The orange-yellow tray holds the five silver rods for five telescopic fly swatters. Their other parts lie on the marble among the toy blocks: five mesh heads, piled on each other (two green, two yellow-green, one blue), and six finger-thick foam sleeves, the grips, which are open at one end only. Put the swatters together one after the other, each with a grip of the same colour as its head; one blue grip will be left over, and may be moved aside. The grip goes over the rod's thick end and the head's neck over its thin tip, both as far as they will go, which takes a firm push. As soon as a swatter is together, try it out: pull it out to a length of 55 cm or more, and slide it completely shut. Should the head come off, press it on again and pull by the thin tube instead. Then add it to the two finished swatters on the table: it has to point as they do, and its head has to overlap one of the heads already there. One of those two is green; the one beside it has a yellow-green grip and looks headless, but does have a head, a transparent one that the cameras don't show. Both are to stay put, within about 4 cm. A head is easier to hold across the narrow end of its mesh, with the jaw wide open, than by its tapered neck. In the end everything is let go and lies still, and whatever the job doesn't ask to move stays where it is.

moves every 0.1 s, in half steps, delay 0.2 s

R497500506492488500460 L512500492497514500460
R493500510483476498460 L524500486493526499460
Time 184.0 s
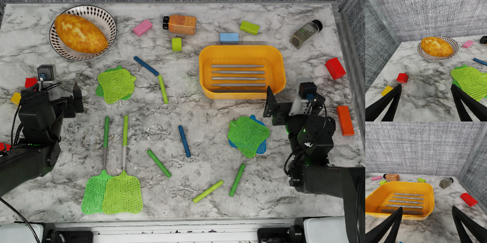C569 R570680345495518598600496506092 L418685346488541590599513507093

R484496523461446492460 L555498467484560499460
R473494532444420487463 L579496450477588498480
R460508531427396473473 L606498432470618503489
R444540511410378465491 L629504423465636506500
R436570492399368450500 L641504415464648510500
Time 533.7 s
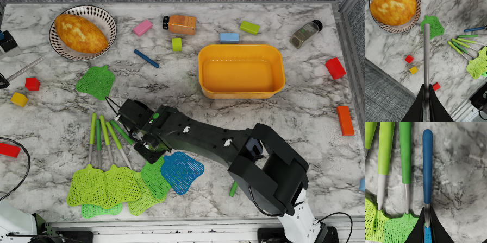C569 R484711311490599510569500572009 L395664336527594519564497423008

R531478526500570500492
R529480527503568500492
R522488523503552500492
R516494518503536500492
R509496514503520500492
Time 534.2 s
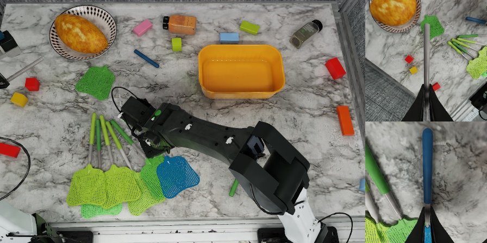C569 R488711313495599512591500542009 L395664336527594519564497423008

R506498511503512500492
R505498510503508500492
R505498510503506500492
R505498510
R505498510
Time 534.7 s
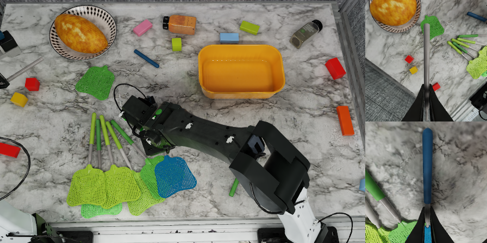C569 R488711313495599512594500535009 L395664336527594519564497423008

R505498510
R503498508
R503498508
R502498507
R502498504
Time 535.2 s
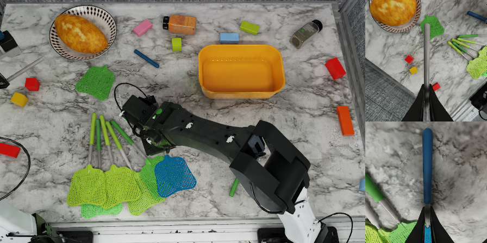C569 R489711314495599513594500533009 L395664336527594519564497423008

hold
hold
hold
hold
hold
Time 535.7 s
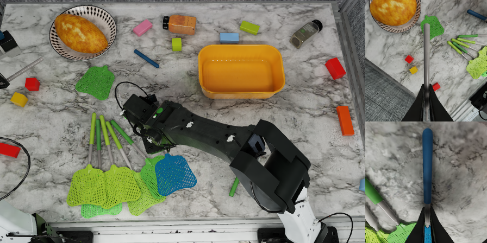C569 R489711315496599514594499533009 L395664336527594519564497423008

R499500499500498500514
R499500499500500500514
R499500499500500500512
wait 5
R499492499
R500484500
R496468496500496500500
R488452495500490500500
R467442486500474503500
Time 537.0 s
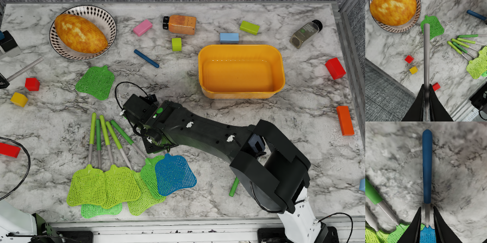C569 R489711315497599513595499533022 L395664336527594519564497423008

R444438478502456504500
R428448463500440503500
R419460452499430501500
R436478457497440500500
R458490463494450497500
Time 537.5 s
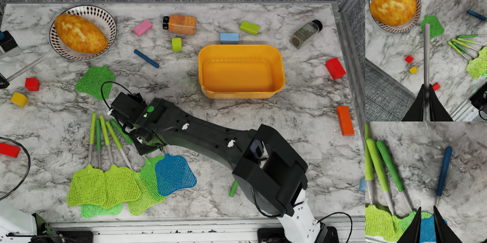C569 R480702312492599515585499553022 L395664336527594519564497423008

R479492478494468497500
R488490489497480500500
R491488492497488503500
R491488492497492503500
R491488492497494503500
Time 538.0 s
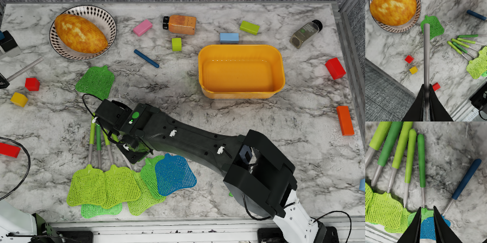C569 R476703309492599512574498568022 L395664336527594519564497423008

R491488492497494503500
R491488495499494504500
R490490496
R493492499
R494492500
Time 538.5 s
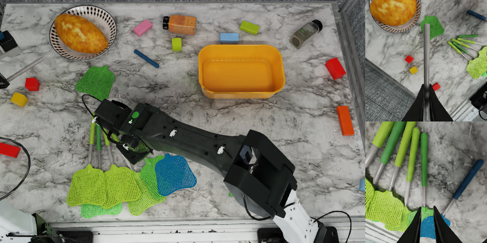C569 R475702308491599510572499570022 L395664336527594519564497423008

R496492502
R497494503
R497494503
R499494501
R499494501
R499494501
R499494501
R499494501
R499494501
R499494501
R499494501
R499494501
R499494501
R494504503500504500500
R490514507
R486532512500508500500
R485556513499510499500
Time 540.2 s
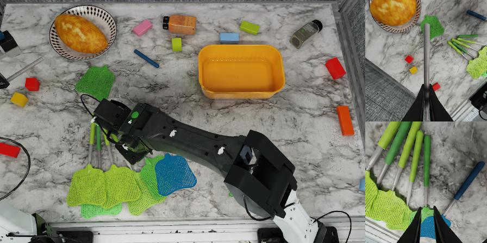C569 R474701308489599511571500570022 L395664336527594519564497423008

R490572510497510494500
R496580507497508492500
R503574503495506490500
R504562501497504492500
R508554500497504492500
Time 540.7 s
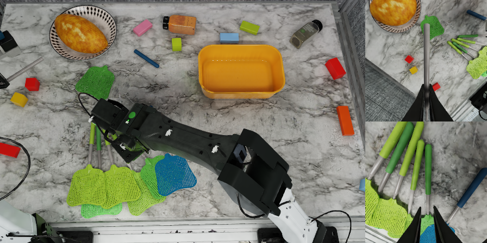C569 R471705310488599512573501568022 L395664336527594519564497423008

R511552497497504492500
R514554497495504490500
R518554495495504487500
R520554494494504486500
R521554492494504486500
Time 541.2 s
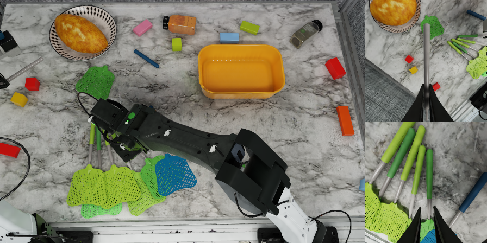C569 R469705311485598513573502568022 L395664336527594519564497423008

R520548494495502487500
R515532495497502492500
R507512498
hold
hold
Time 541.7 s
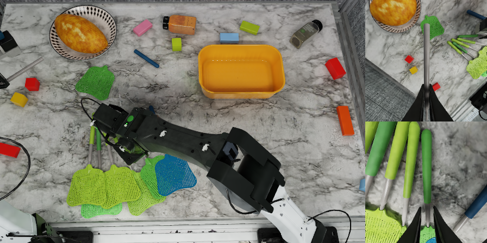C569 R472711310491599510574500567022 L395664336527594519564497423008

hold
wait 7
R501502501500500500478
R501502501500500500478
R503502500499500499492
R504502498499500499492
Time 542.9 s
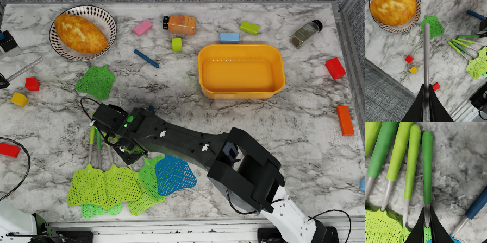C569 R471711310490599511574500567009 L395664336527594519564497423008

R503502500499500499492
R503502500
R503502500
R504502498
hold
R503498497
R503492497
R506486497499508499492
R510478498499518499492
R518478498499538499492
R528478499500556497492
R534478499500568497492
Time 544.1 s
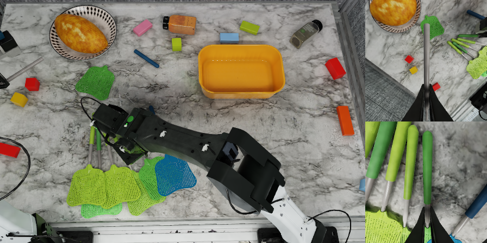C569 R471711310490599511579500562009 L395664336527594519564497423008

R538480497501574499492
R535486494501560499492
R530492495501546499492
R520494496501530499492
R514498497500518497492
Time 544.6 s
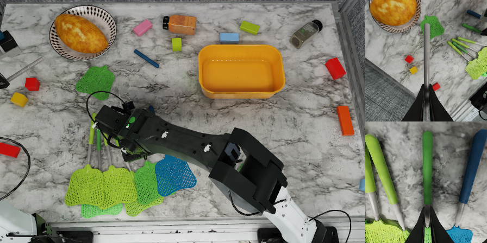C569 R476711310495599514595500530009 L395664336527594519564497423008

R513498495500510497492
R513498495500506497492
R513498495
R513498495
R513498495
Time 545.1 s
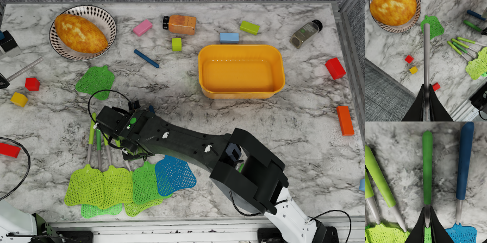C569 R476711310495599515597501523009 L395664336527594519564497423008

R513498495
R513498495
R510498495
R508498494
R507498495
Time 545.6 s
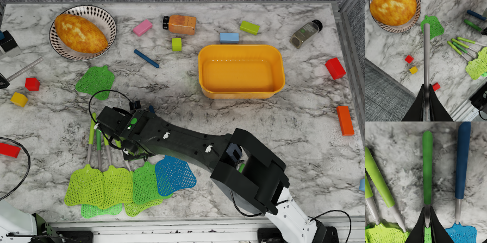C569 R476711310495599515598501522009 L395664336527594519564497423008

R507498495
R504498496
R503498497
hold
hold
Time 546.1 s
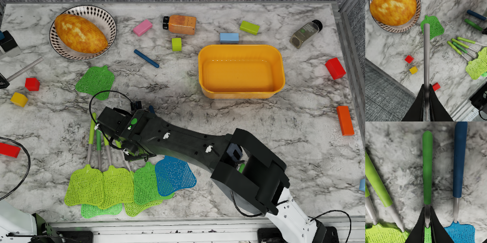C569 R477711309497599515598500522009 L395665336527594519564497423008

hold
R497498500
R497498500
R497498500
R497498500
R497498500
R497498500499498501514
R497498500499498501514
R494498500499498501512
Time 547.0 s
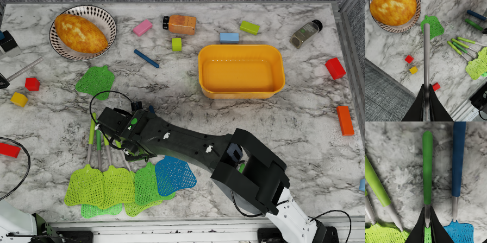C569 R478711309498599515598499522010 L395665336527594519564497423008

R487498502
R487498502
R487498502
R487498502
R489498503
R489488503
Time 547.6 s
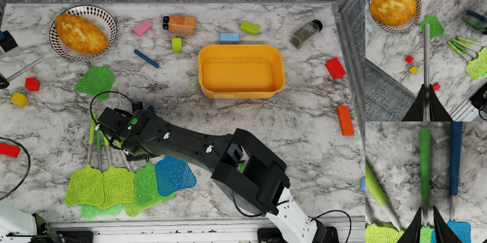C569 R479711309499599514597497522022 L395665336527594519564497423008

R490478505
R480460501503494503500
R470440500504488504500
R444440484507470504500
R429450467506456503500
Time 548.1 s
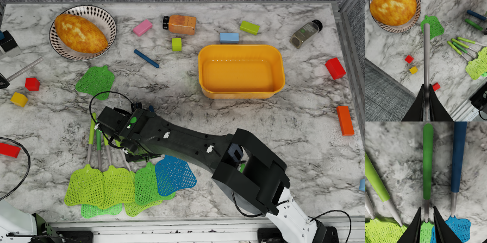C569 R477708308498599512597499525022 L395665336527594519564497423008

R435470464504454501500
R449490469503460497500
R478504488503476494500
R490504502503488497500
R496500510
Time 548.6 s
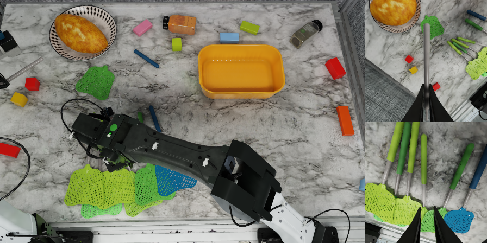C569 R466701301493599511587501548022 L395665336527594519564497423008

R493496510
R492496512
R492496512
R492496512
R493496510
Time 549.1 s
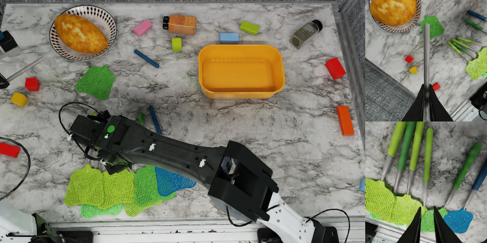C569 R466702300494599510586500551022 L395665336527594519564497423008

R495500509
R496500507
R497502506
R499500504
hold
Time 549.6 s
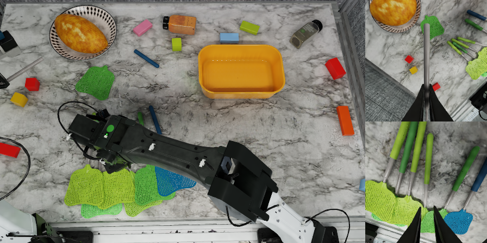C569 R465701301493599512586500551022 L395665336527594519564497423008

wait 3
R496508504500504500500
R492518512500508500500
R485534519500514500500
R484546526499518499500
R491548522499518499500
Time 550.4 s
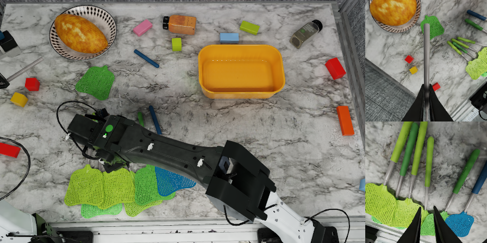C569 R463703303493599513587500549022 L395665336527594519564497423008

R496542516500514500500
R502526507500510500500
R502518504501506501500
R507518501
R510518498
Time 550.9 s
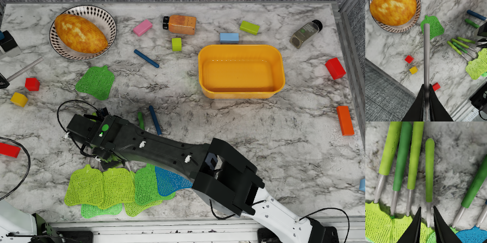C569 R461710306493599514590500544022 L395665336527594519564497423008

R510514498
R510512498
R511512497
R511512497
R511510497
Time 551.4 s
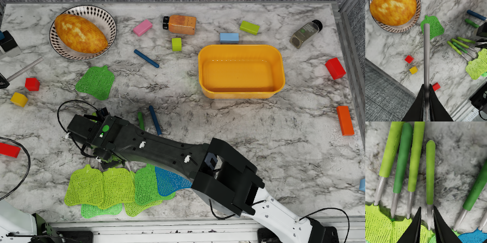C569 R461711306493599514590500544022 L395665336527594519564497423008

R507506498
R506504500
R506504500
R506504500
R506504500
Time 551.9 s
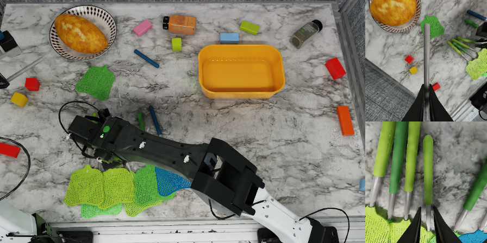C569 R462711305493599514590500543022 L395665336527594519564497423008

R506504500
R506504500
R506502500
R506504500
R506504500
R506504500
R506504500499500499478
R506504500499500499478
R504504498497500497492
R504504498497500497492
R504504498497500497492
R504504498
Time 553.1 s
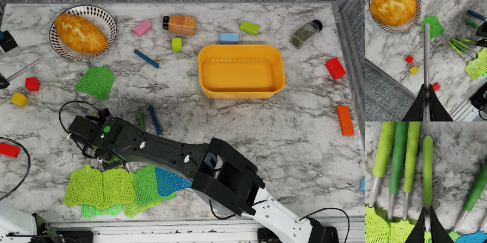C569 R462711306493599514591500543009 L395665336527594519564497423008

R504502498
R504502498
R504502498
R504498498
R504494498
R506488500500508497492
R506484500500514497492
R507484501501528499492
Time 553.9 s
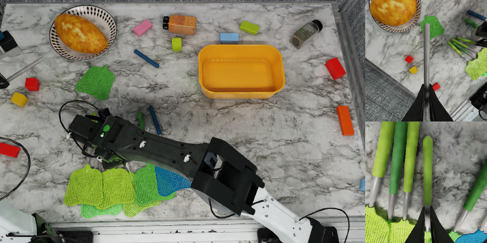C569 R462711306494599513591500542009 L395665336527594519564497423008

R506484503501538501492
R506484503503546503492
R503484506503550503492
R500488506506544503492
R497492506506538503492
